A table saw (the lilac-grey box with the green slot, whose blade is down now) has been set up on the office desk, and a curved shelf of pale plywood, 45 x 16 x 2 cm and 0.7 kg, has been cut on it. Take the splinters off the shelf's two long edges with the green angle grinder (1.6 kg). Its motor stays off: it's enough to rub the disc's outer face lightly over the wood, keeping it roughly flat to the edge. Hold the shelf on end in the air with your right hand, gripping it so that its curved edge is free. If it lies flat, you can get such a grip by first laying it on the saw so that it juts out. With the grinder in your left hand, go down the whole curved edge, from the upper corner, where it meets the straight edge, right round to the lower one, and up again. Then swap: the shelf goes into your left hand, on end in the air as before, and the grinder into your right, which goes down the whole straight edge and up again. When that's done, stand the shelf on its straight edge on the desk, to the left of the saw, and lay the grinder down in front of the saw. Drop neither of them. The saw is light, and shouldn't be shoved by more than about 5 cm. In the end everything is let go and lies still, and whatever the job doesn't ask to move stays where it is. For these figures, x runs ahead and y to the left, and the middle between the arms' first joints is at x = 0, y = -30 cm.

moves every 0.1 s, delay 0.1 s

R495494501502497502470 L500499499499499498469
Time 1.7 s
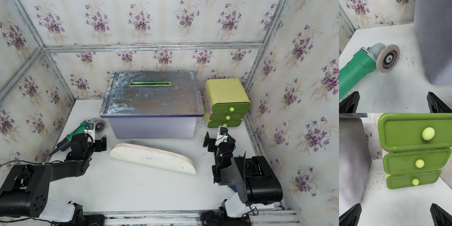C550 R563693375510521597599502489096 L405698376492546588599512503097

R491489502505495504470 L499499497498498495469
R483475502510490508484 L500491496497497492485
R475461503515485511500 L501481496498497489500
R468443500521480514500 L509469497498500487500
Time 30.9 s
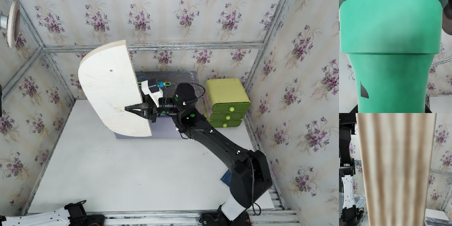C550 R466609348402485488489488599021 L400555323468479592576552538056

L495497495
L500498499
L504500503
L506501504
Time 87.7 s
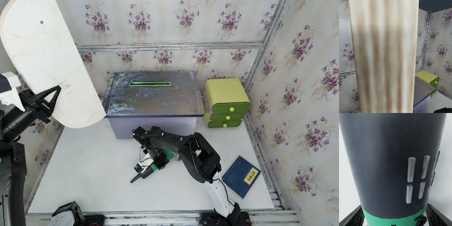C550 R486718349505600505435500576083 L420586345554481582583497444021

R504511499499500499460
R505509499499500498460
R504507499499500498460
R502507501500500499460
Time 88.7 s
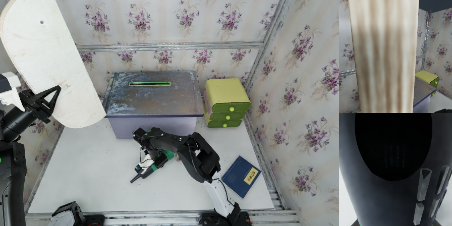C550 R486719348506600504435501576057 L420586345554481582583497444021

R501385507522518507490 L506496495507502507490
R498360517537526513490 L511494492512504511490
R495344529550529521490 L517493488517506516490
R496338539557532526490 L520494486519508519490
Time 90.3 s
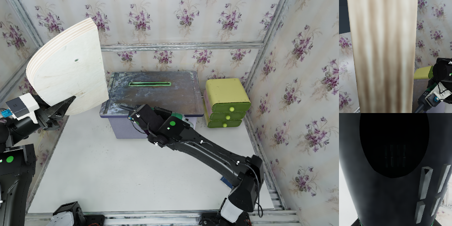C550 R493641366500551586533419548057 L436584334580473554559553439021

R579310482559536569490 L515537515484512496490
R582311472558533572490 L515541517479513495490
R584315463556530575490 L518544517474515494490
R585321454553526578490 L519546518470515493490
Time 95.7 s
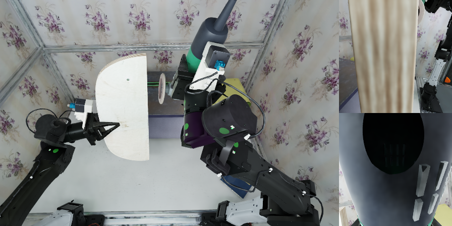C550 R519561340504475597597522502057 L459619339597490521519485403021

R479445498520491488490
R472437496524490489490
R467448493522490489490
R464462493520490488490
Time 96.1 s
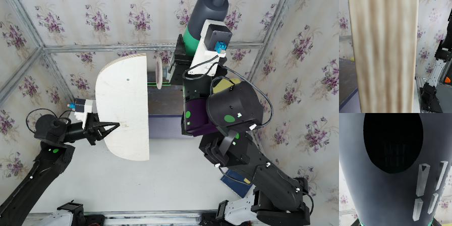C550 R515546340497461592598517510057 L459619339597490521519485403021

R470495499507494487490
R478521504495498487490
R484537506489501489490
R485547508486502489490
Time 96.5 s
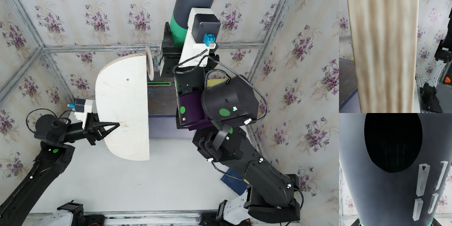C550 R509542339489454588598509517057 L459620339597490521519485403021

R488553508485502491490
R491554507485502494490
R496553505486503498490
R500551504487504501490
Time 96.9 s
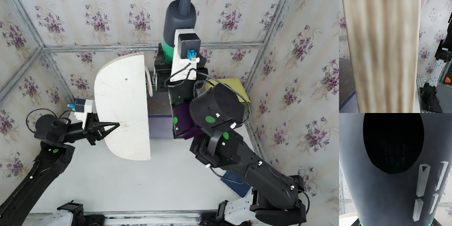C550 R505555341485465593599503517057 L459620339597490521519485403020

R505550502488505504490
R508549502489505507490
R511551501489507508490
R512551501489508509490 L500498500
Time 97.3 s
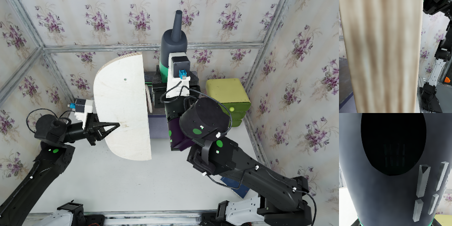C550 R503569342486475596599503515057 L459620339597491521519484403020

R513553500490509509490 L499497500
R513554500491509510490 L499497500
R513554498492509509490 L500497500
R514553498493509509490 L500497500
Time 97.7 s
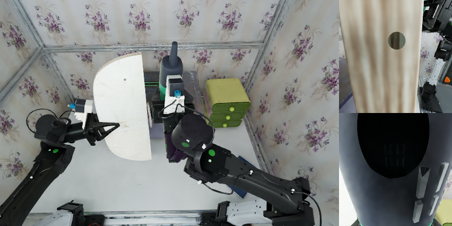C550 R502587343489485598599504512057 L459620339597491521519485403021

R514551496494509509490 L500497500
R514550494495509509490 L500497500
R515549493495509509490 L500497501
R515549493496509508490 L500497501
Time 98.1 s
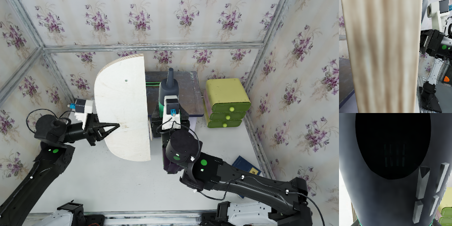C550 R501605343491491599599504510057 L459620338598491520518485403020

R514549492496509508490 L499497502
R514549492496510508490 L499497502
R515548492497510509490 L499497502
R517547493498511510490 L499497502
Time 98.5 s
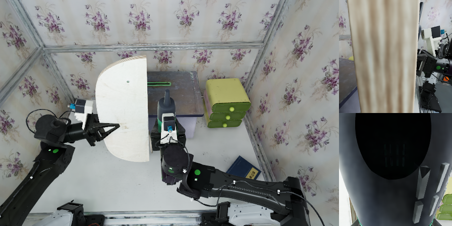C550 R499622341490495599599503510057 L459620338598491519518485403020

R517546493498510510490 L499497503
R517544494498511510490 L499497502
R516542495498511509490 L499498502
R514542496499511509490 L500498501
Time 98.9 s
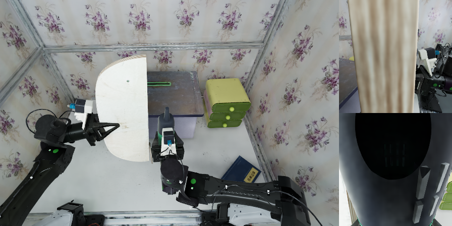C550 R499638340489498599599504511057 L459620338598491520518485403021

R513541495499510507490 L500498501
R512540494499509506490
R516532495499509507490 L500498500
R520525497500511509490 L500498500
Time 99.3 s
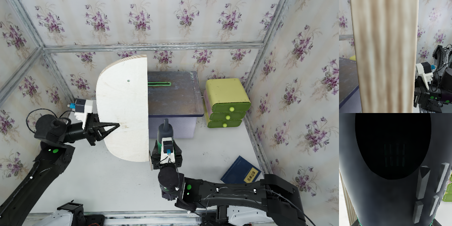C550 R498651339488501599599505512057 L459620338597491521519484403021

R532520500500513506490 L500498500
R542519502500516501490
R556502505500519506490
R569482508501523512490
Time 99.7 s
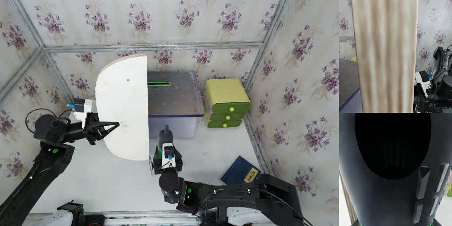C550 R498660338483504599598505517057 L459618339597490521520486403021

R577454511503528523490 L500506499
R576437511504531531490 L500507500497501501490
R559450507504528524490 L500507500497501501490
R543465503503524516490 L500507500497501501490
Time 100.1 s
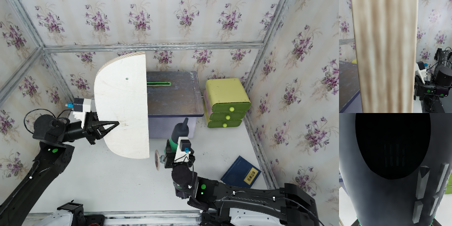C550 R509651341489503599597522510057 L459618339597489522520488403021

R535481500502521509490 L500507500497501501490
R534491499501520504490 L501507499497501501490
R534490499502520503490 L501506499
R534486499503520505490 L501505499
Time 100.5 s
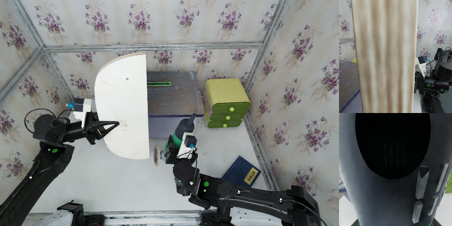C550 R511648341491503600596527508057 L459618339597489522520486403021

R533485499504520506490 L500504499
R533485499503519506490 L500503499
R530486499503518506490 L500503499
R527488499503516505490 L500502499
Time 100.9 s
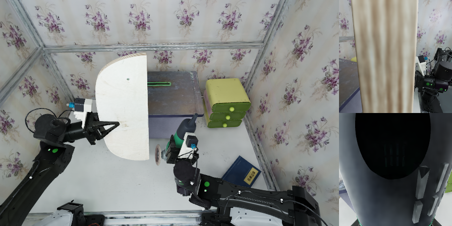C550 R513647341495503600596528504057 L459619339597490521520485403021

R522492500502514504490
R518497500502512503490
R513499500501509502490
R509499500501507502490
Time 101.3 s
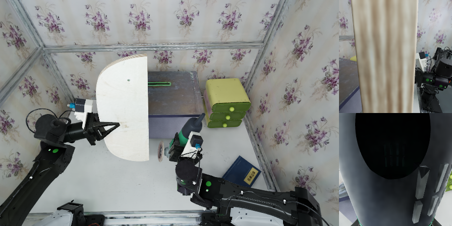C550 R517644341503501600595531496057 L459619339597490521519485403021

R505500500501504502490
R502500501
hold
R498501501
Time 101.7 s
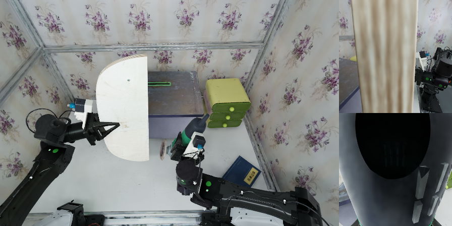C550 R520644341509500600594532492057 L459619339597490521519485403021

R497502501
R497502501
R497502501
R497502501
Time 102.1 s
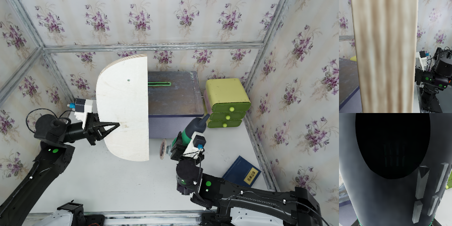C550 R520643341509500600594532491057 L459619339597490521519485403021

R498501500
R498501500
hold
hold
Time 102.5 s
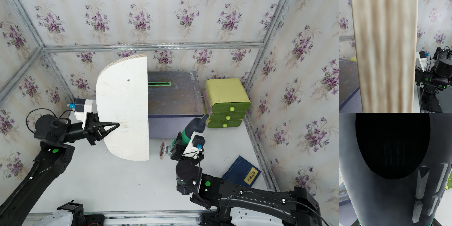C550 R519644341509500600594532492057 L459619339597490521519485403021

hold
hold
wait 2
R485509500499494500490
R469517500497488500490
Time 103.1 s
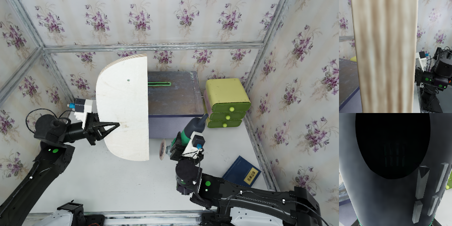C550 R519644341508500600595531492057 L459619338597490521519485403021

R459510497498485502490
R456499494499484505490
R469474492502488506490
R486451494504494508490
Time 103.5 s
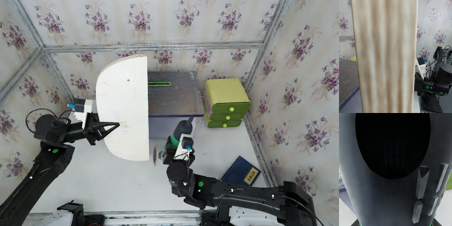C550 R508650341494504600596526504057 L459619338597490521519485403021

R498433499506498510490
R505425502506501511490
R506426503506500512490
R505426502506499513490 L500502501
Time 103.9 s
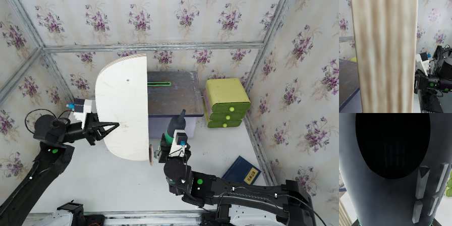C550 R504641341490503599597523509057 L459619338597490521519486403021

R505426501506498514490 L500502501
R505425501507497515490 L501502501
R506424501507497516490 L501502501
R506423501508496515490 L501502502
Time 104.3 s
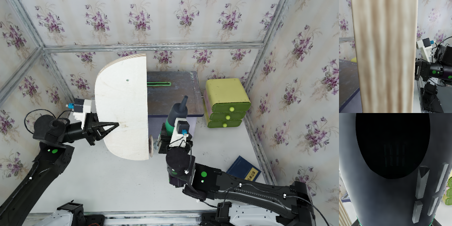C550 R505627343491501600597523508057 L459619338597490521520487403021

R504422500508496515490 L501502502
R502422499508495513490 L501502502
R500422498509494512490 L501502502
R499422498510493511490 L500502502
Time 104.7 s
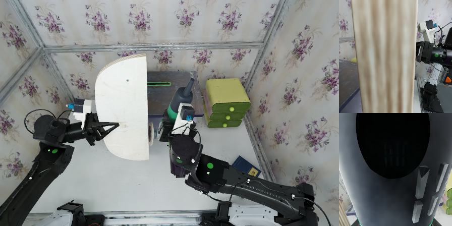C550 R507611344493497600597525507057 L459619338597490521519486403021

R499420496512492512490 L500502502
R498417495513491513490 L500501502
R499413492515490514490
R500409490517489515490
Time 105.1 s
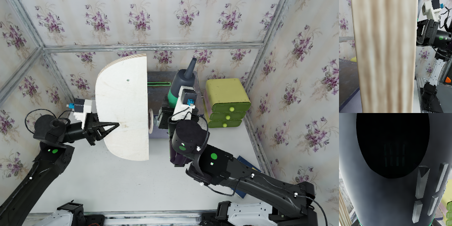C550 R507596346495492600597523507057 L459619338597490521520486403021

R500408488519488515490
R499408487521486515490
R498409485523485515490
R497409484525485514490
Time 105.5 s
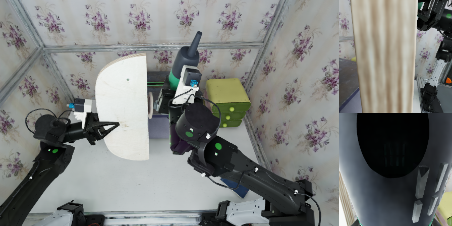C550 R509579346496484599597522507057 L459619339597490522520485403021

R497409482527484513490
R497408479530483512490 L500500498
R497409476532482512490 L501500497
R498409473535482511490 L501500498
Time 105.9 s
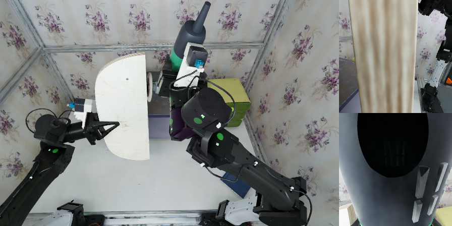C550 R510563347498473596597523509057 L459619339597490522521485403020

R499412470536482511490 L500500498
R499414468538483510490 L500500498
R497420466539484508490
R496425465539484505490
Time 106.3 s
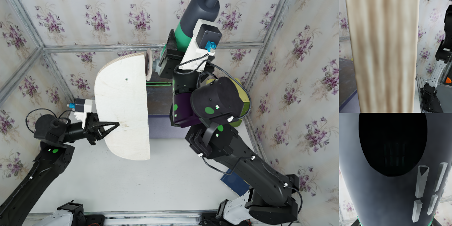C550 R512548346500458591595529513057 L459619339597490522520485403020

R493434466537485502490
R490442467534485499490
R494454473527487496490
R498465480521488493490
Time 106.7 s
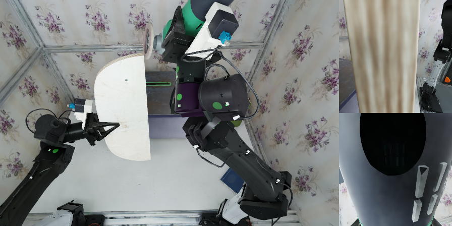C550 R515537344505444582592534518057 L459619338597490520519485403021

R503486479507491485490
R507504476494493478490
R504520471487491479490
R503532472483490485490
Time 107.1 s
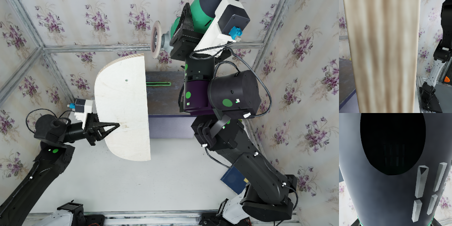C550 R519537343503447585594530516057 L459620338597491520519485403021

R497550479480491489490
R487566488476493490490
R472576497477495489490
R461579503478496488490
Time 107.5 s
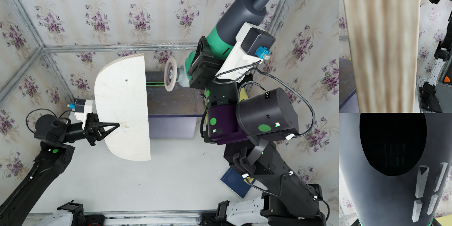C550 R527551335501470595595531509057 L459620338597491520519485403020

R454567507485496487490
R452553508490494487490
R462531505496492491490
R472514502500491495490
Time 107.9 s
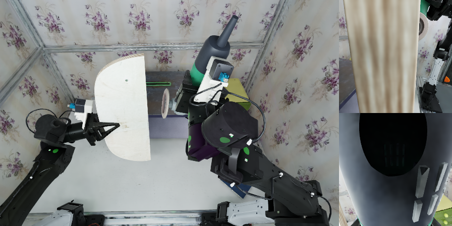C550 R520571337505489599597522497057 L459620338597491520519485403020

R480504499502490498490
R484500498502491499490
R485499498502491499490
R485499498502491499490
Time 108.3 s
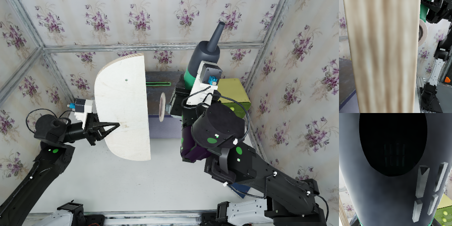C550 R518574337505490599598521497057 L459620338597490521519485403020

R486499498502491498490
R486499499502492498490
R488499499502492497490
R490499500502494498490
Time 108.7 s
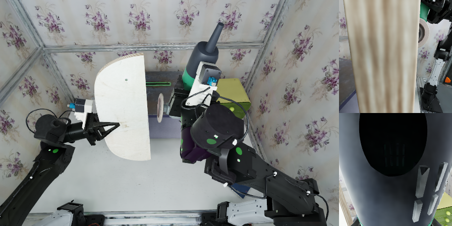C550 R516574337502490599598521500057 L459620339597490521520485403020

R493499500502495498490
R498498499
R502497499
R507496499
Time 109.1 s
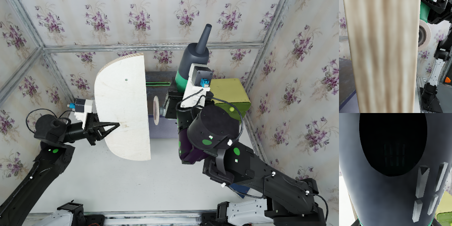C550 R512575337495488599598517507057 L459620339597490521520485403020

R508496499500502503490
R508496499500503503490
R507496499500502503490
R507496500500502502490
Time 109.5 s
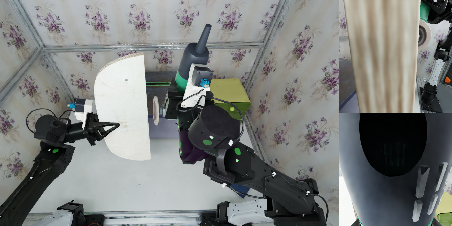C550 R513575337494488599598518508057 L459620339597490521520485403020

R507497500500502502490
R506497499500502502490
R505497499
R504497500
R503497500
R501497500
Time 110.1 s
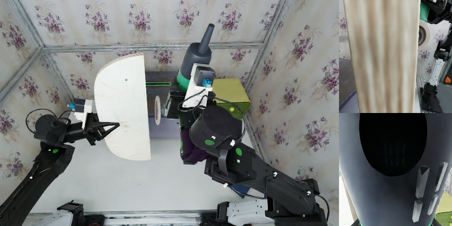C550 R514574337496489599598518506057 L459619339597490521520485403020

R501497500
R501497500
R500497500
R500497499
R500497499
R500498500
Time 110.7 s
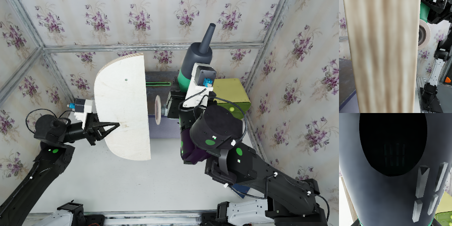C550 R514574337496488599598518506057 L459619338597490521520485403020

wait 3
R496503502500500497490 L498499505498498500490
R493507503499501494490 L497499510497496500490
R486516508497503486490 L492494520495491501490
R480526512495504479490 L487489529493486501490
